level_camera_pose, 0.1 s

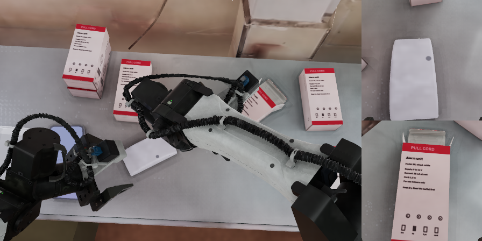R 90 704 247, 48 79 39, 66 -2 -75, 94. L -123 739 156, 74 60 31, 41 -2 -91, 85. Camera 801, 0 95 32, 100 0 0
R523676312548579539566498425094 L469685289574560531541498409085

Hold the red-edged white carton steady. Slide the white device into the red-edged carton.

R525684315550577539561501421094 L472687294573557538546500411084
